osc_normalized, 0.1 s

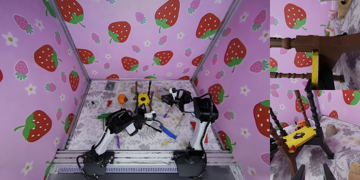R 424 -178 118, 34 94 -8, 90 -35 -25, 27. L 364 -12 98, 97 -26 1, 1 0 -100, 8. Camera -124 55 882, 64 0 -77, 0 -100 -1

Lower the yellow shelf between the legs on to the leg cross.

[0.000, 0.000, 0.000, 0.000, 0.000, 0.000, 0.42, 0.004, -0.009, 0.000, -0.005, 0.006, 0.021, 1.00]
